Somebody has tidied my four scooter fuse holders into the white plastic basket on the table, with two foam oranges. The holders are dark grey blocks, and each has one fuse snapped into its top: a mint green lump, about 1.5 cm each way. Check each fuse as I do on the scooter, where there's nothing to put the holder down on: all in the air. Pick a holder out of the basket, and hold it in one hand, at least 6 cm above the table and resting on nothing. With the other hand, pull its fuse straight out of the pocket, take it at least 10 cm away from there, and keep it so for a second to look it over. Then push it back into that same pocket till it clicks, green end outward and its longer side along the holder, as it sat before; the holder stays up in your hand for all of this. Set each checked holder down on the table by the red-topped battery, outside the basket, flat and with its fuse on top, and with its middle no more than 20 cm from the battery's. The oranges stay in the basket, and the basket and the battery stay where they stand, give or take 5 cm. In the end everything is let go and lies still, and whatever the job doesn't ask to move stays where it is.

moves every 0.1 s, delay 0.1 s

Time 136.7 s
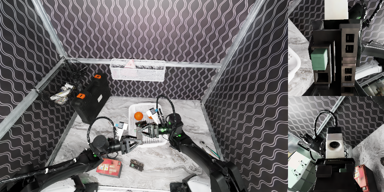C547 R494645323400499490493578562041 L497652314598496520510423437041

L500499499500500500514
hold
hold
hold
L493499499500500500513
L487499499500500500513
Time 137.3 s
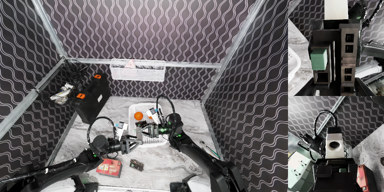C547 R494645323400499490493578562041 L497651314598495521509423437064

L481498501500501501507
L480502503499503503500
L484504510497506506500
L489503516496509509500
L495497519496511509500
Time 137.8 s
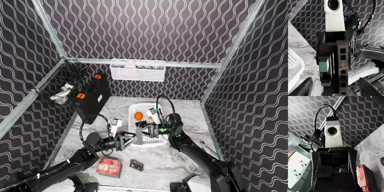C547 R494645323400499490493578562041 L489647320598496521511424436067

L499495518497512508500
L502504509496511507474
L503510502495509506474
L503511497496507505486
L502508497497504503500
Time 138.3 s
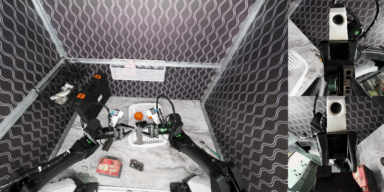C547 R494645323400499490493578562041 L490645324599502512509424436042

L501506500498502502500
L501505501
L501505501
L501504501
L500502501
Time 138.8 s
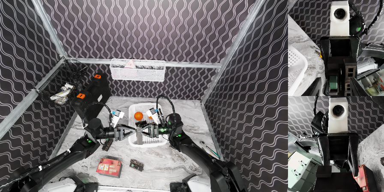C547 R494645323400499490493578562041 L490646324599504510509423437042

hold
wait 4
L501500500499501500500
L502500501
hold
hold
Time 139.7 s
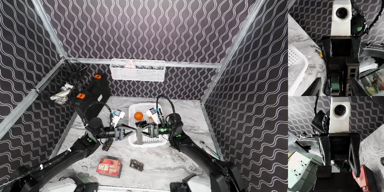C547 R494645323400499490493578562041 L490646325599504510509423437042

hold
hold
L500500499499500499460
L500500499499500499460
L500500499499500499481
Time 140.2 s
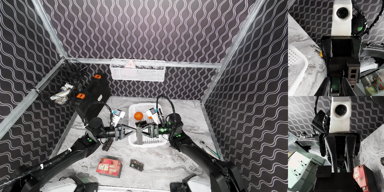C547 R494645323401499490493578562041 L490647325599504510509422438009

L500499499500500499491
L500499499500500499491
L500499499501500500491
hold
hold
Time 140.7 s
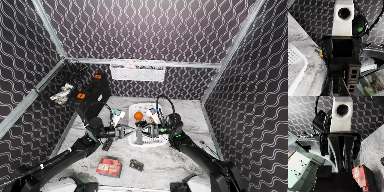C547 R494645323400499490493578562041 L490646325599504510509422439010

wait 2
R502500502499501500490 L497499501
R504500504499502500490 L494499503500498500491
R506500507500504500490 L492498503
R507500509500505500490 L489497504501497500491
R510500511500506500490 L485497506501496500491
R512500514500507500490 L482496507501495499491
R516500517500509500490 L478495508501494499491
R515499515500508500490 L481497505501495500491
R510500508500506500490 L479503507498494501491
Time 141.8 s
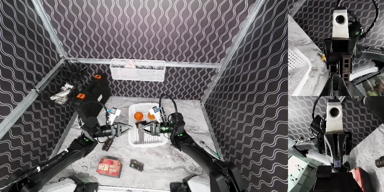C547 R497645328400499499498578562041 L484643328599501516512424436010

R507500504500504500490 L474506511497493501491
R505500500 L467509515496490502491
R504501500 L463510518495488502491
R504502500 L464510517494489502491
R504502500 L466511516494489501491
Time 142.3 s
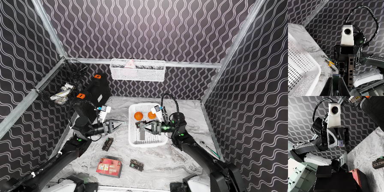C547 R498645329400499500499578563041 L470642337595501532522424438010

R503501500 L474512511494492501491
R502500500 L481512507494494501491
L490509502494498501491
L495509500495499501491
L498509498495500501491
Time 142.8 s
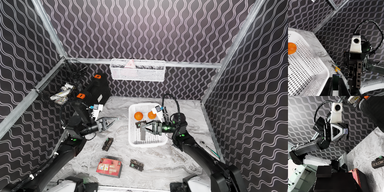C547 R499645329400499501500578562041 L464644340592502538526424441010

L499508498495500501491
L499508498495500501491
L499508499496500501491
L499506499497500500491
L499505499
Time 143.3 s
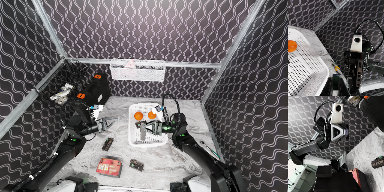C547 R499645329400499501500578562041 L464645339592503538526422443010

L499503500
hold
hold
hold
hold
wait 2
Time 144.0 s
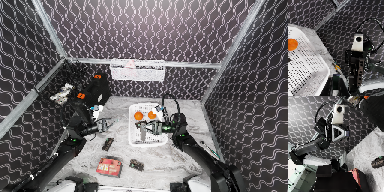C547 R499645329400499501500578562041 L464646339592504538526422444010

hold
hold
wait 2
R499500498500499500490 L505500495500504500491
R498500496500498500490 L510500490500507500491
R496501493500496500490 L519500482500514500491
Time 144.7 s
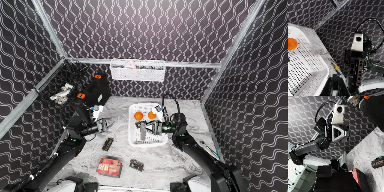C547 R499645329400499501500578562041 L465646338593503535524421443010

R494501489500494500490 L527501475500519500491
R492501487500493500490 L534501471499522499491
R490501485499492500490 L537500471500523499491
R490501485499492500490 L536497475500521499491
R491501487499492500490 L534495479501518499491
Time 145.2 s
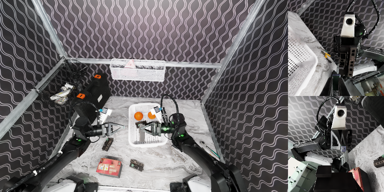C547 R497645326400499497497578562041 L477648327600504509508419441010

R491501489500493500490 L530492486502513499491
R492501491500494500490 L526492491503510499491
R492502494500495500490 L521493497502506499491
R493501496500496500490 L518494500502503499491
R494501497500497500490 L512494502
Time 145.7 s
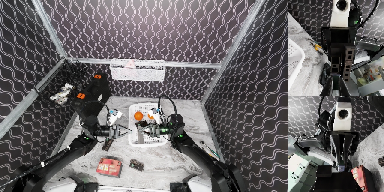C547 R495645324400499493495579562041 L485648322600503497501420441010

R495500497 L508494503
R496500498 L505494505
R496500498 L505494505
R496500498 L505495505
R496500498 L505495505
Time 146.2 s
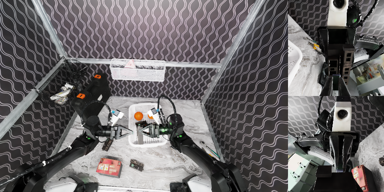C547 R494645323400499492494579561041 L486647323600503496500420440010

R497500499 L503496504
R498500500 L502498503
R499498500
R499497500
R499497500
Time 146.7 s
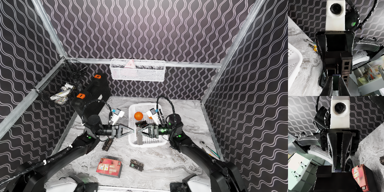C547 R494646323400499491494579561041 L487646324600503497500420439010

R500497500
R500497500
R500497500
R500498500
hold
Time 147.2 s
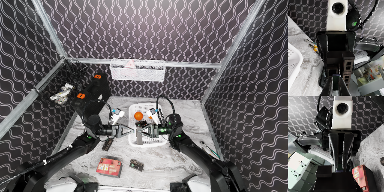C547 R494645323400499491493578562041 L487646324600502497500420439010

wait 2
L502500500
L505501501
L506501502
L506501502
L504500502
L503500502
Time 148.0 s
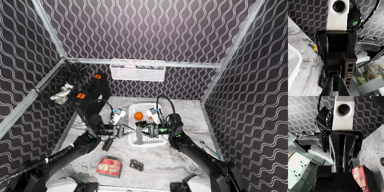C547 R494645323400499491493578562041 L489647324600503496500420440010

L503499502
L503500501
R500500498500499500490 L502500505500498500491
R500499496500498500490 L501501508500496500491
R500499496 L500501509500496500491
R500499494500497500490 L499501511500495500491
R500499492500496500490 L498501514499494500491
R500499492500496500490 L498502514499493500491
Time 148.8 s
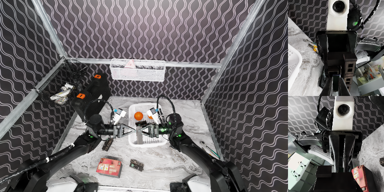C547 R494645324400499492494578562041 L489647324600502496500420439010

R500499490500495500490 L498502516499492500491
R499499489500494500490 L497502517499492500491
R499499489500494500490 L497502517499492501491
R499499488500494500490 L497502516499492501491
R499499488500494500490 L497502516499492501491
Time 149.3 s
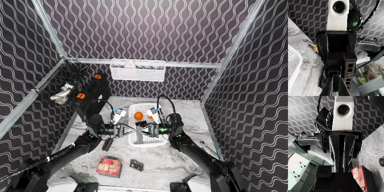C547 R494645324400499492494578562041 L489646324600502496500420439010

R499499488500494500490 L497503516499492501491
R499499488500494500490 L497503516499492501491
R499499488500494500490 L497503516499492501491
R499499488500494500490 L497503516499492501491
R499499488500494500490 L497503516499492501491
R499499486500493500490 L496503519499490501491
R500499485500492500490 L495503522499489501491
R500499484500491500490 L495504523499488501491
R500499484500491500490 L495504522499488501491
R500499485500493500490 L496504518499490501491
R500499486500493500490 L496503518499490501491
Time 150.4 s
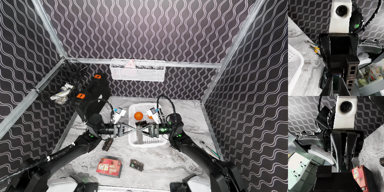C547 R494645324400499492494578562041 L489647326600502499501420439010

R500499486500492500490 L496504518499490501491
R500499486500492500490 L496504518499490501491
R500499485500492500490 L496503517499491501491
R500499486500493500490 L496503517499491501491
R500499486500493500490 L496503517499491501491
R499499486500493500490 L498504515499491501491
R498499486500493500490 L500503513499491501491
R498500486500493500490 L502504510499492501491
R497500486500493500490 L504503508499492501491
R496500486500493500490 L506504506499493501491
R496500486500493500490 L507504504499493501491
R495500485500492500490 L506504502499494501491
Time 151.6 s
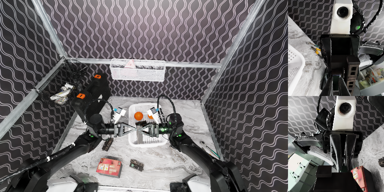C547 R494645325400499493495578562041 L490647327600503501503420439010

R494500484500492500490 L507504499499496501491
R494500484500492500490 L508504497499497501491
R494501485500492500490 L506504498499497501491
R494501485500492500490 L505504498500497501491
R494500485500492500490 L505504498
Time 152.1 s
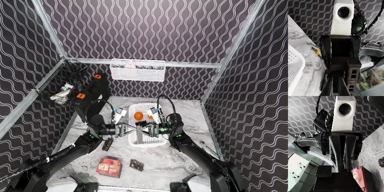C547 R494645325400499493495578562041 L491647326600503503504420440010

R494501485500492500490 L505504498
R494500485500492500490 L505504498
R494501485500492500490 L505504498
R494501485500492500490 L505504498
R494501485500492500490 L505504498
R494501485500492500490 L505504498
R496500490500495500490 L504503498
R498500494500497500490 L502501499500499500491
R499500497500498500490 L501500499
R500500500500499500490 L500499499500500500491
L500499499500500500527
L500499499500500500527
L500500498500501500521
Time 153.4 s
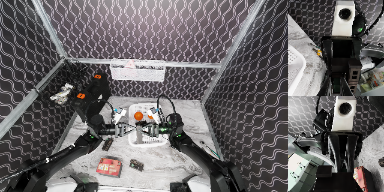C547 R494645324400499491493578562041 L491646328600503506506420440034

R500500503 L501500494500503500500
R500501505 L501500493500504500500
R500501505 L501500493500504500500
R500501505 L498500492500503500540
R500501504 L496501491500502500540
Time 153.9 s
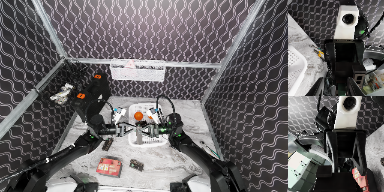C547 R494645323400499490493578562041 L491646328600503506506420440065

R500500503 L494502488500501500528
L493503484501499499509
L493505479500499499505
L495507479
L499504482501498499500
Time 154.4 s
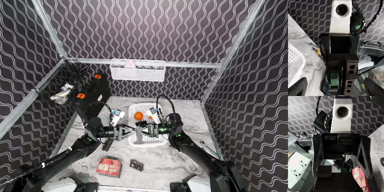C547 R494645324400499491493578562041 L489647322600503505505420440083

L501503486
L505503492501498499500
L508502497501497499500
L512503500
L515504502500498500500
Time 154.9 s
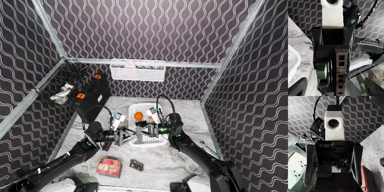C547 R493645324400499491493578562041 L493647318600502505505421439083

L514506501499500500500
L512503499500501500500
L507498499
L503494500
L501494501
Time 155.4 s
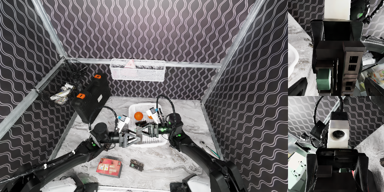C547 R493645324400499491493578562041 L496650317600504503505420441083

L501495502
L500495501
L500495501
L500496501
L500497501
L500498500
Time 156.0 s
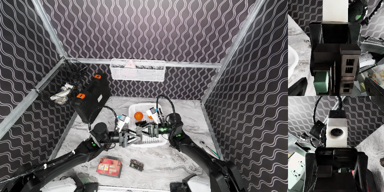C547 R493645324400499491493578562041 L496649317600503504505421440083

hold
hold
hold
L500500500500501500460
L500500500500501500460
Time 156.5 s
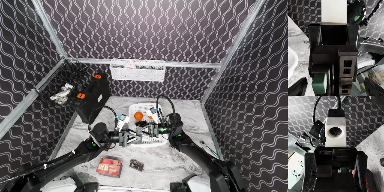C547 R493645324400498491493578562041 L496649318600503505505421439055

L500500500500501500460
L500500500500500500460
L500499499500501500460
L500499499500501500460
L500499499500501500460
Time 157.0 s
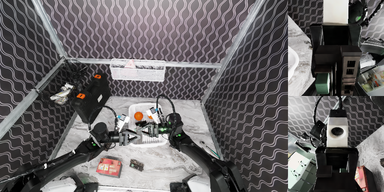C547 R493644324400498491493578562041 L496649318600503505505421439042

R501501500500501500518
R501501500500501500518
R500502500500500500517
R500501499
R500502499
R501502499
